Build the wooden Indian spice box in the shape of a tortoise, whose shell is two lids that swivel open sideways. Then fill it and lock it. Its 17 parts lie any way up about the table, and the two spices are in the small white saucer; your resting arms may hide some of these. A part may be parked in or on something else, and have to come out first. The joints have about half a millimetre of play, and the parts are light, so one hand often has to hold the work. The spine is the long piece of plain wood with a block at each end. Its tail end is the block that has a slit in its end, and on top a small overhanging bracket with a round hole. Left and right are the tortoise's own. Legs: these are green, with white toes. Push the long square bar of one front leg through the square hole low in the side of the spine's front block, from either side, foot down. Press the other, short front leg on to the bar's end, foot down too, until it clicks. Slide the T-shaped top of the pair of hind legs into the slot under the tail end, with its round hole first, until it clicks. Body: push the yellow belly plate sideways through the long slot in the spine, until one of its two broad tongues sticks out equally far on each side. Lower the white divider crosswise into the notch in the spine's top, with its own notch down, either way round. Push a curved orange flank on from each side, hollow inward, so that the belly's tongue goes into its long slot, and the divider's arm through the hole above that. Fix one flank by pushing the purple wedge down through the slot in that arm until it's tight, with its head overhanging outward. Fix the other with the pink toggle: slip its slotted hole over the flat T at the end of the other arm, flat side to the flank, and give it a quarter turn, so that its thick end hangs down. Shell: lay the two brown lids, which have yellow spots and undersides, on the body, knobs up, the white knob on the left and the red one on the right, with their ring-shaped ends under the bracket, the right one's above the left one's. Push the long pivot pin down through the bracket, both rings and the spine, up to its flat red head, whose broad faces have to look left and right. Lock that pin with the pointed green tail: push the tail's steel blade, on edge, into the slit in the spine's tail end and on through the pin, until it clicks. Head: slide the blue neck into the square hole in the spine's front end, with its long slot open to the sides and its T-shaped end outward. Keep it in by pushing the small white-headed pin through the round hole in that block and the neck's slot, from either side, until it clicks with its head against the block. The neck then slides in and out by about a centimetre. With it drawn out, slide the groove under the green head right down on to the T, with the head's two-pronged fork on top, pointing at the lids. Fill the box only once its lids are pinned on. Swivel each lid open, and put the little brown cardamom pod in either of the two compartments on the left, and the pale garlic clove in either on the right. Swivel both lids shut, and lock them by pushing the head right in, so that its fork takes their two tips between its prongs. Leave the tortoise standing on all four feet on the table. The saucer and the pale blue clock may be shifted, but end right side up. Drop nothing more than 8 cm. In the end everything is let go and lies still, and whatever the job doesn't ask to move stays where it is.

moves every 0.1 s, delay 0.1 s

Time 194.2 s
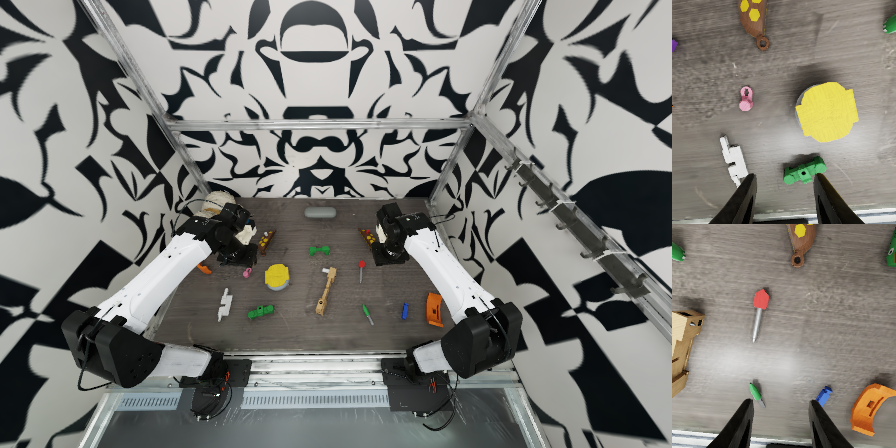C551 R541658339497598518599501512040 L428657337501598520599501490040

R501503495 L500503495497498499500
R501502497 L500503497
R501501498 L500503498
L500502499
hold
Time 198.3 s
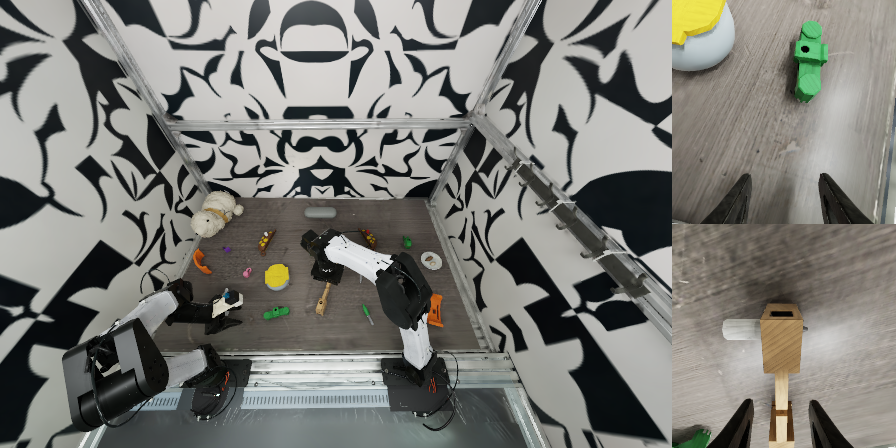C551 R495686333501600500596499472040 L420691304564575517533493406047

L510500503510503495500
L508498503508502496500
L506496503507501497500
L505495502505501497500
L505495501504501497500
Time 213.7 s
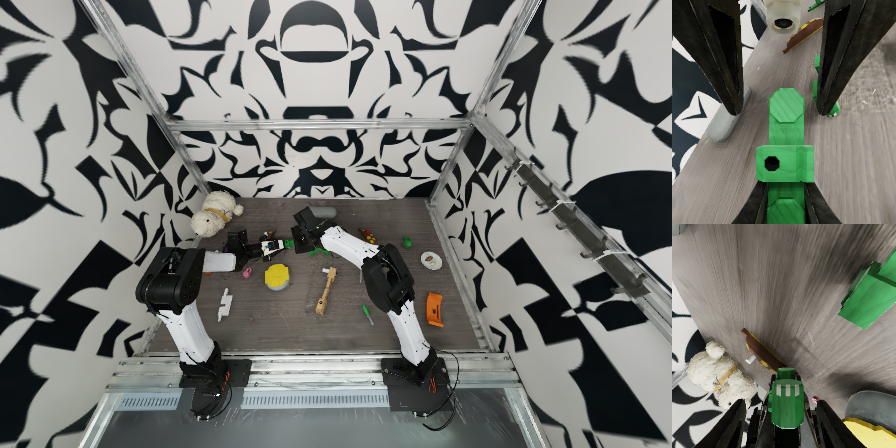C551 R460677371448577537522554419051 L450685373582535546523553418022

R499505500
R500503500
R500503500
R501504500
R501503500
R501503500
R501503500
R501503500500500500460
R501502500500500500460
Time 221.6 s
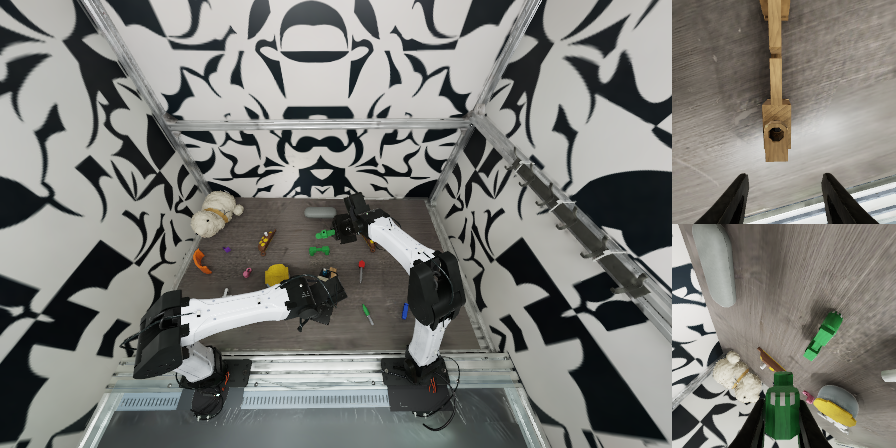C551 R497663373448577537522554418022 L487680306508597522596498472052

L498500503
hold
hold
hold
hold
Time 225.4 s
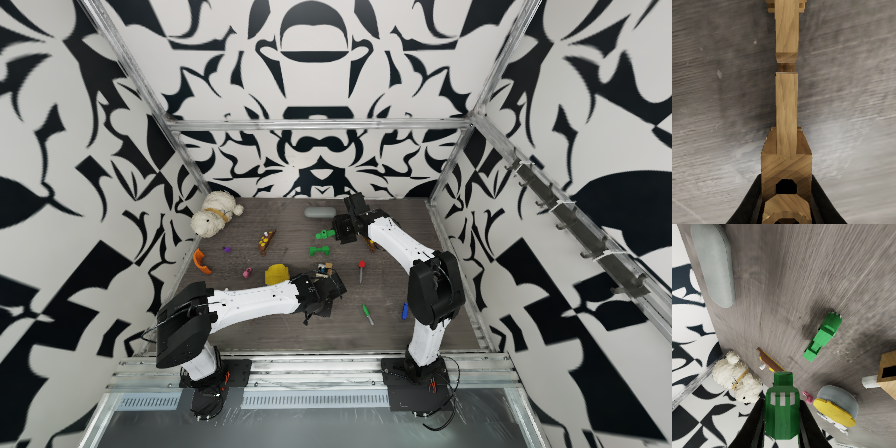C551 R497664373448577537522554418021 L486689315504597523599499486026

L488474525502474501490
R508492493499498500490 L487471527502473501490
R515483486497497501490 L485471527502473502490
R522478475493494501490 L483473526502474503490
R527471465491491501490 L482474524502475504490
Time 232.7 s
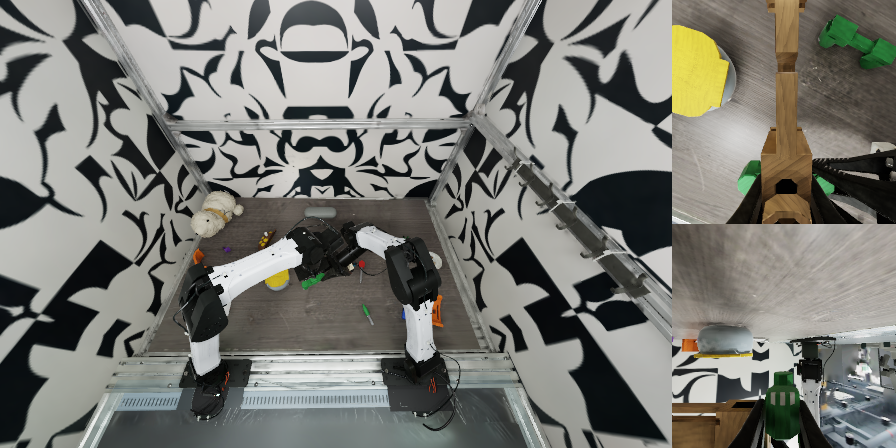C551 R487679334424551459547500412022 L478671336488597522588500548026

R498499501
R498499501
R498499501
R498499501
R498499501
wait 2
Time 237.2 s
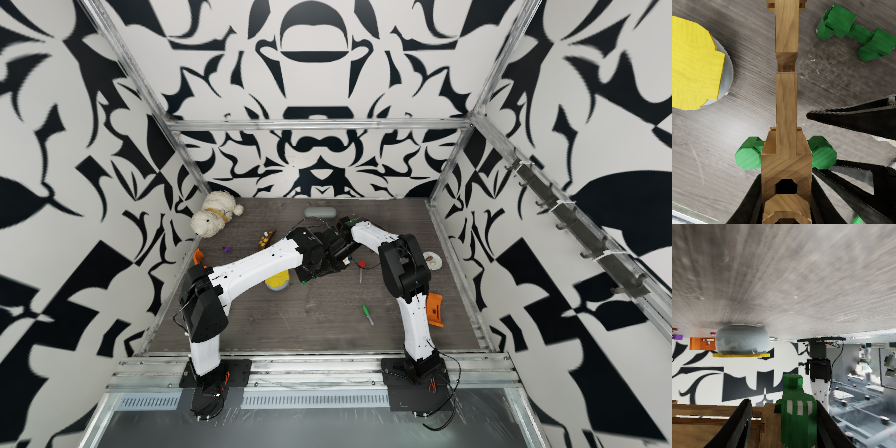C551 R483680340424550459548501412042 L479670335490597521588499548026

R520487507 L494502504
R527482512 L495502504
R528480513 L495501503
R519490503497498499500 L497501502
R509501495495497498500 L498502501
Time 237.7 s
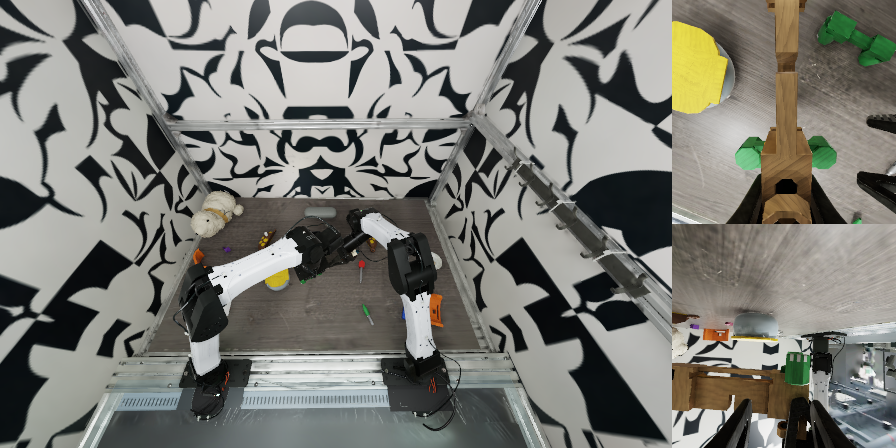C551 R491672346422551463545505411042 L478670335489597521588499548026

R503508491494497497500 L500506494499504501490
R499509493495497498500 L501509488498508500490
R498509495495498498500 L502517479496514500490
R498509496496498499500 L503518473496518498490
R498509497496499499500 L508514470496522495490
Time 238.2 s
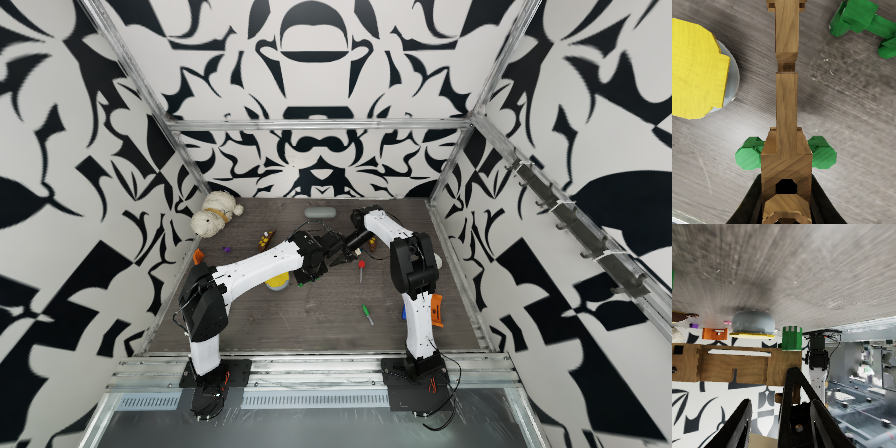C551 R493671346423551461546503411042 L475678332485597518591507541026

R499508498497499499500 L512509469495524492490
R499504499 L514508471495524490490
L513509472494523490490
L512505478495518491490
L512497479495518492490
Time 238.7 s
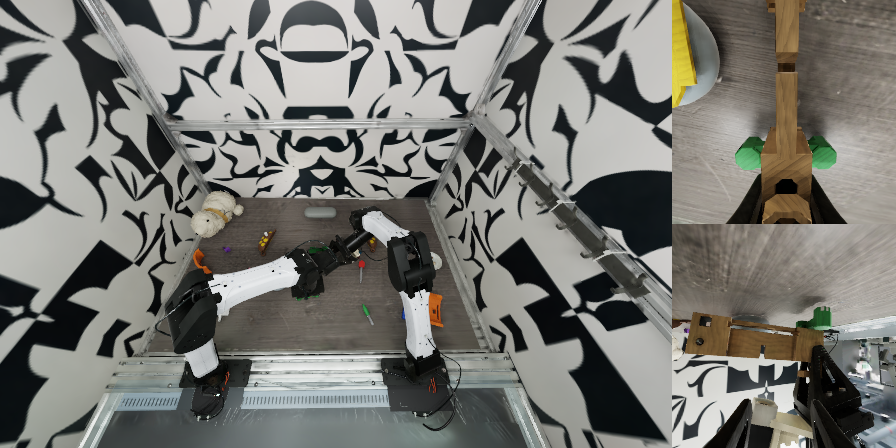C551 R493673345424550459547500412042 L476684322490599514598507518026

L512491480496517492490
L510489481497514492490
L508494484497511493490
L507499487497508494490
L507502489497506494490
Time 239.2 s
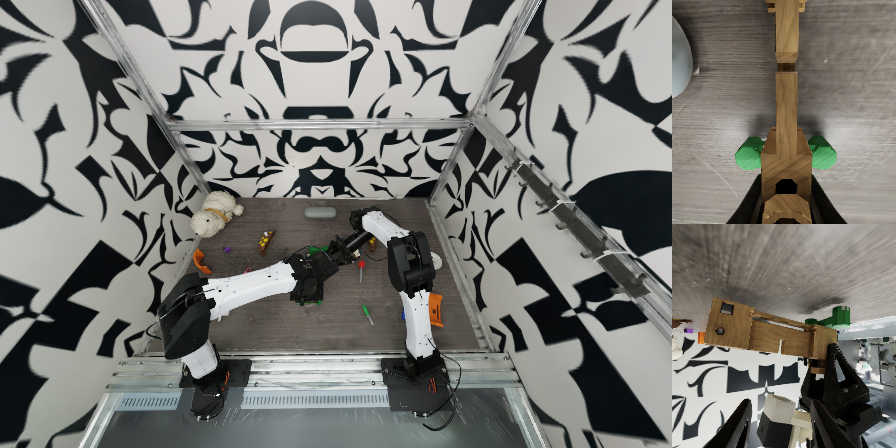C551 R493673345424550459547500412042 L477685318495599512600504502026

L507503491498504494490
L508502492499503494490
L508502493499502494490
L508502493499502495490
L509502493499502495490
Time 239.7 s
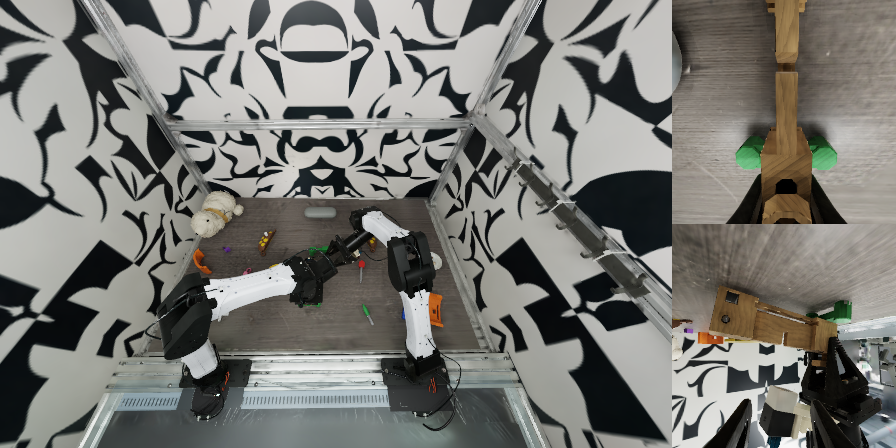C551 R493673345424550459547500412042 L477687318496599511600504500026

L509502493498502495490
L509502493499502495490
L509502493499502495490
L509502493498502495490
L508502493499502495490
L508502493498502495490
L508502494498502496490
L507501495498502497521
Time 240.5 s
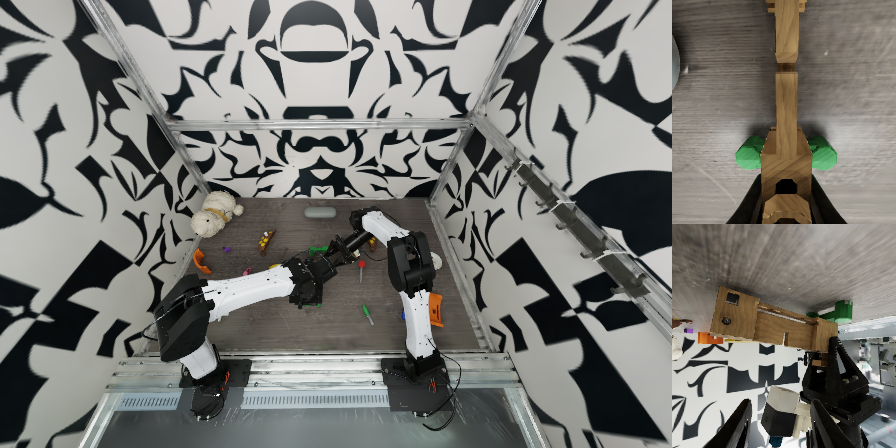C551 R493673345424550459547500412042 L477687317498599513600502499026

L505501496498501498521
L502501497498501499519
L495500499
L493500501
L493500500
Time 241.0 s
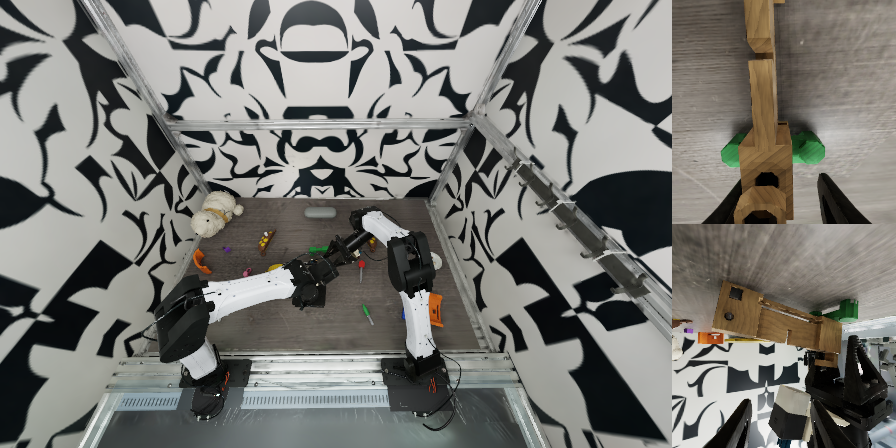C551 R493673345424550459547500412042 L481688316503599511600497497046

L494500499
L494500499
L495500500
L497500501
L498500502
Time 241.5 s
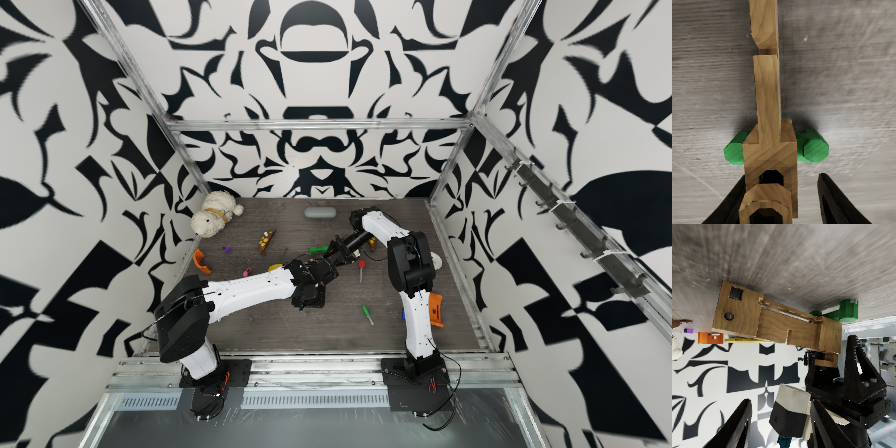C551 R493673345424550459547500412042 L480688315502600510600498497046

L499500502
L499500503
L499500503
L500500502
hold
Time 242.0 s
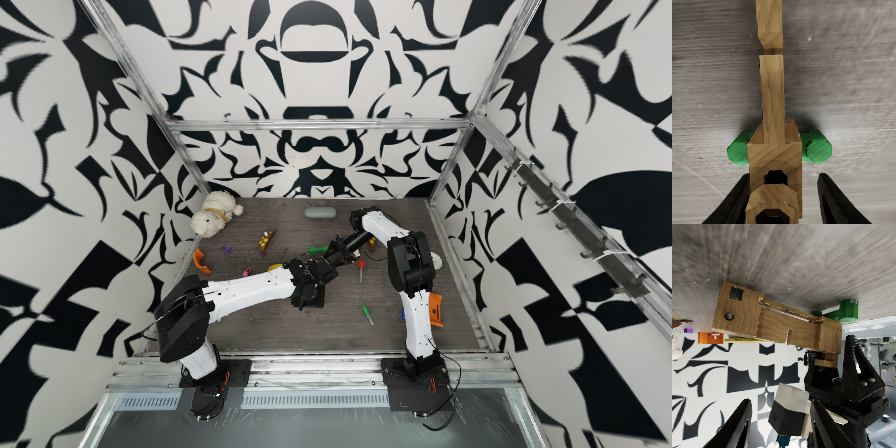C551 R493673345424550459547500412042 L479688315501600510600499497046

hold
L500486499
L500472497
L502458497
L503448497500501498500
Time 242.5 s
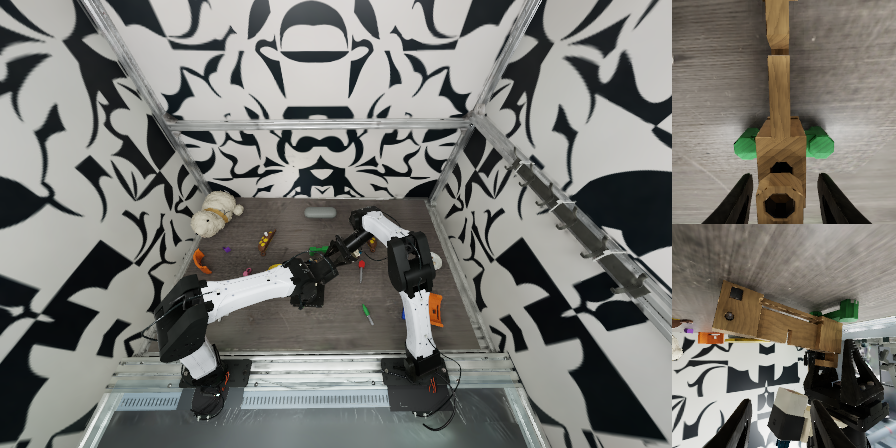C551 R493673345424550459547500412042 L479684315500600509600501497046

L501446495
L503448500497505494500
L506451505494509491500
L508461506493510490500
L511473510493513488500
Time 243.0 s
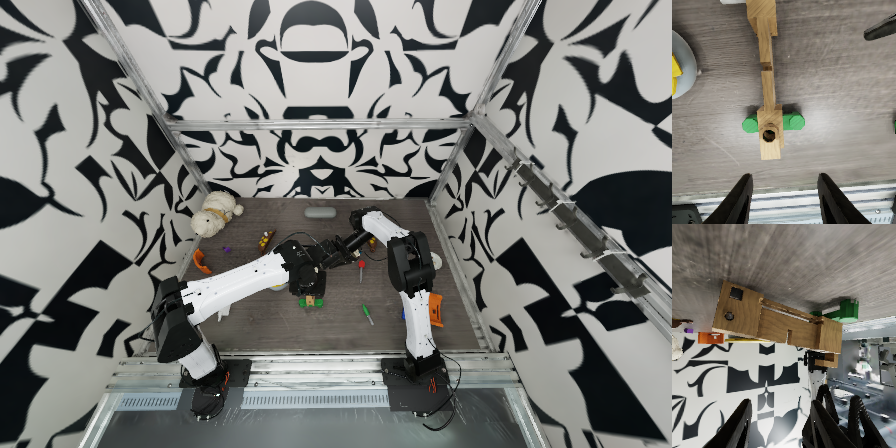C551 R493673345424550459547500412042 L482664320508599509599493493046

L514486510491517486500
R505499505500501497500 L517496515492520484500
R511499510500502494500 L520501520494521481500
R511506515501504489500 L522502522497522479500
R508516515499506484500 L525501524500522476500
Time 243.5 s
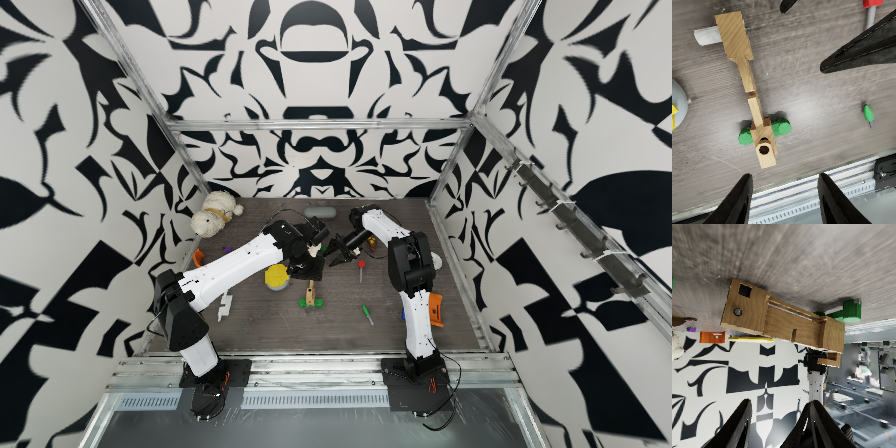C551 R493672347425553461547503412042 L483663326521598499596480479046

R508525518499509480500 L525501527503522475500
R507528523500511479500 L524501528505522474500
R507527529502514479500 L521503528507521474500
R505526531503515480500 L518505527508521475500
R504524532504517481500 L516505527510521475500
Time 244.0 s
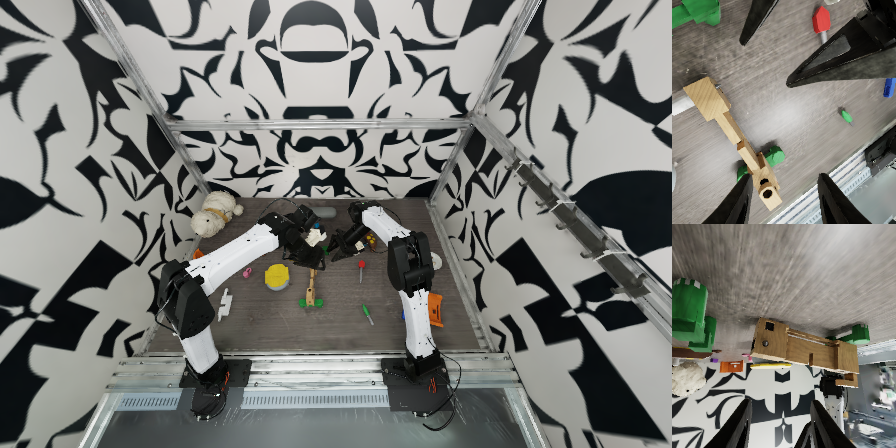C551 R496677356435571472536496407042 L485665339544590495580458458046

R504522534505518482500 L515503528512520475500
R504519535505520483500 L512503527514520475500
R503517537506520485500 L510501527515520474500
R501519533505519488500 L508501527516519475500
R498521529505517490500 L507500526517519475500
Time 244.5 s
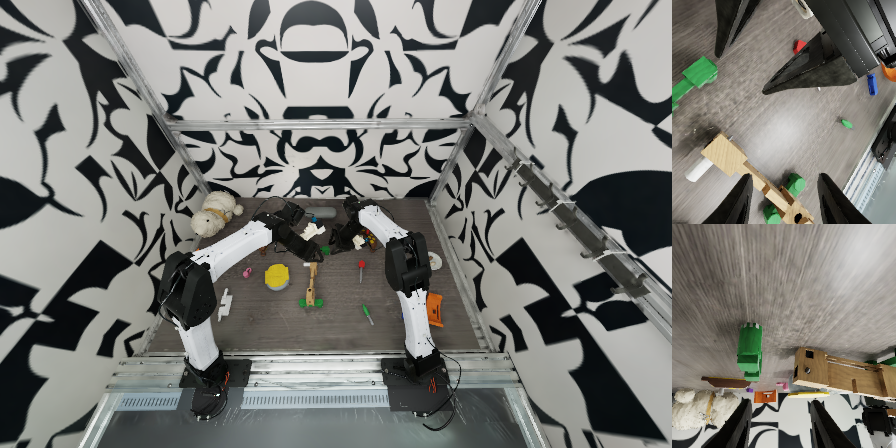C551 R496681367445583490516498401042 L484669350562578496560449439046

R499519520503512493500 L505499524519518476500
R500515513501508495500 L504498523520518476500
R502512507500505497500 L501498523521517476500
R502511505499503497500 L499499523522516476500
R502510504 L497500521523516477500
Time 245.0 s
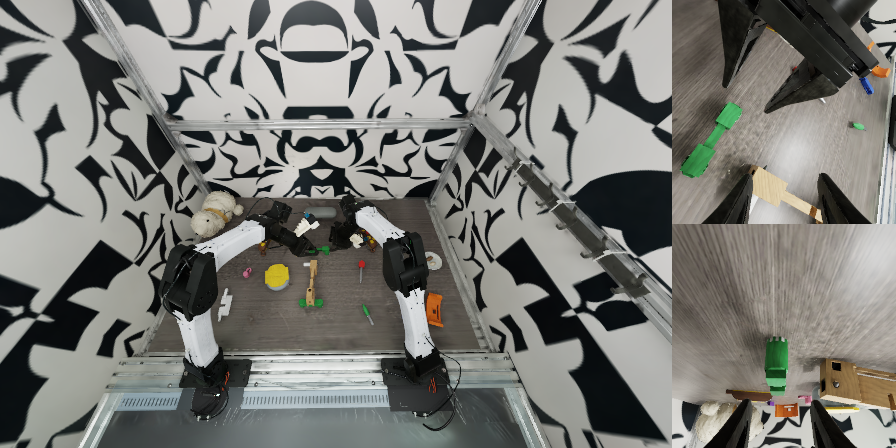C551 R495684371449586497507500400042 L480673359577564500540452422046

R502510503 L496500519524515478500
R501507502 L494501518526515478500
R501503502 L493502516526515479500
L490507515527514479500
L489511514527513480500
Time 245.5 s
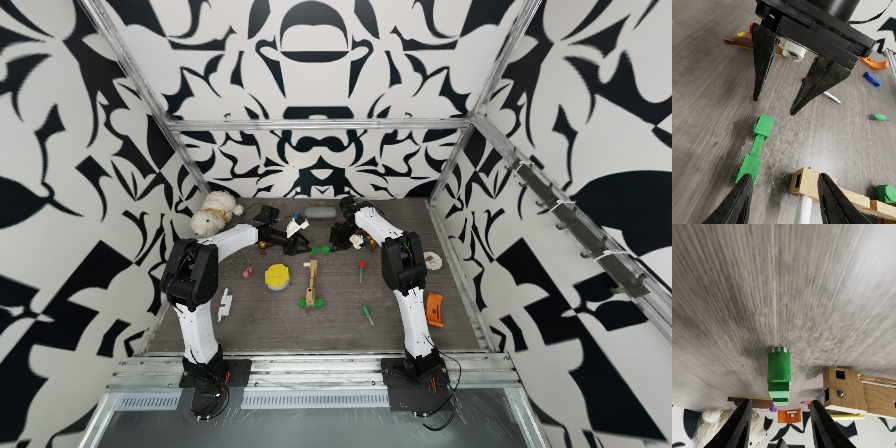C551 R496686371450587497505499400042 L473678367587549505523468408046

L490514509525512482500
L493513506523511484500
L497509503521510485500
L499504501518509487500
L500500500515508488500
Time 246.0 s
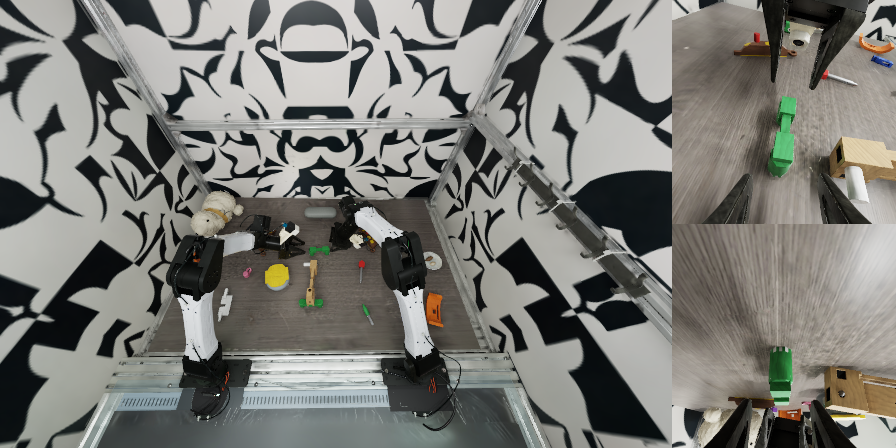C551 R496686372450587497505500400042 L468688370592538508514485402046

L502499500512507490500
L503500498510507491500
L504502497509506491500
L504504495508506491500
L504504495507506492500
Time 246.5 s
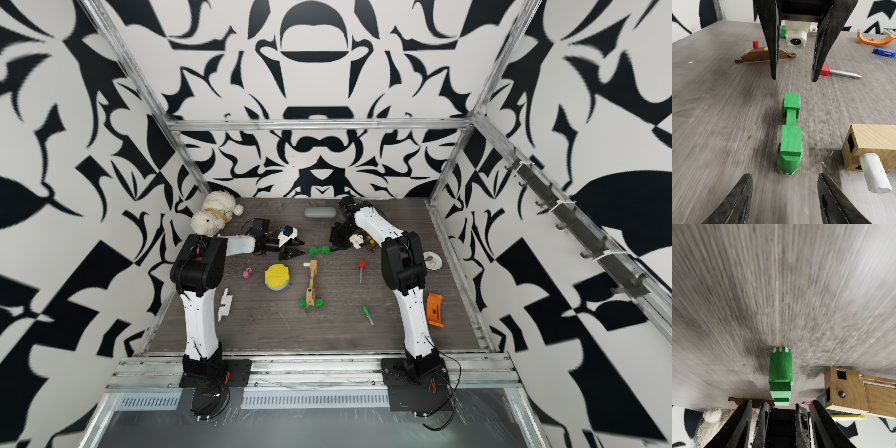C551 R496686372450587497505500400042 L467690371594534508511494401046

L503503497507505492500
L503499497506505492500
L503497496505505493500
L503495496503505494500
L503494495502505494500
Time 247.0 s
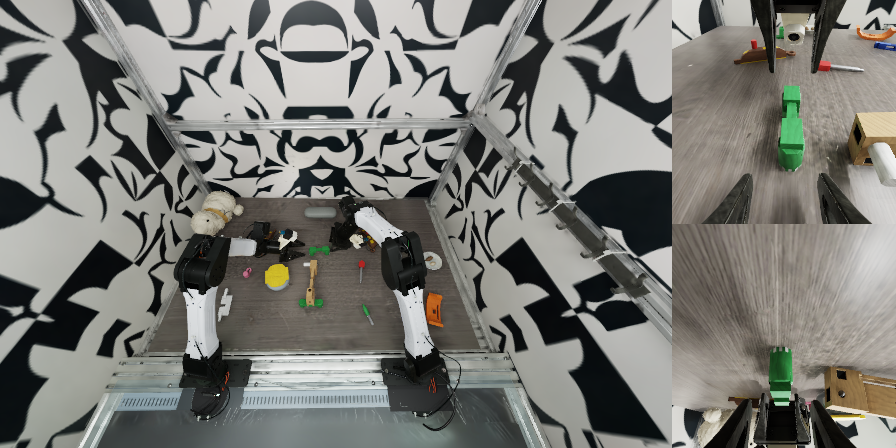C551 R496686372450587497505500400042 L467693371595531509510499400046

L503495495502504494500
L503495495502504494500
L502496495502504495500
L502497496500503496500
L501498497
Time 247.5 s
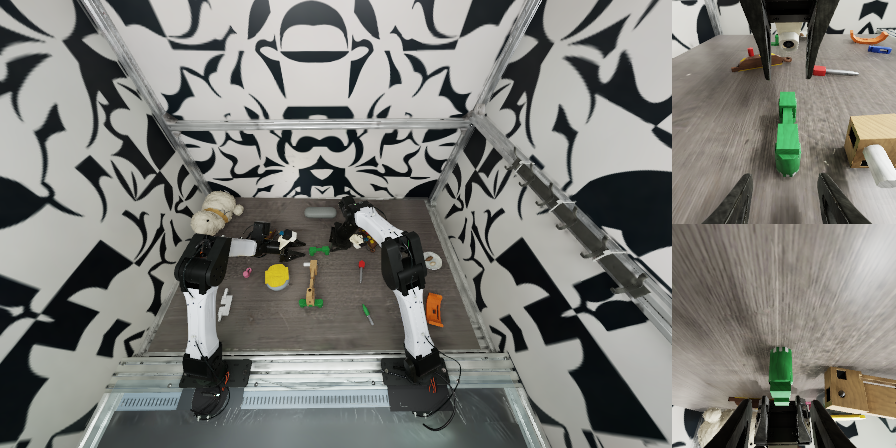C551 R496686372450587497505500400042 L468691370596527506506501400046

hold
hold
hold
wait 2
R497504500500500501500 L504503501
R494507500501499501500 L509504502
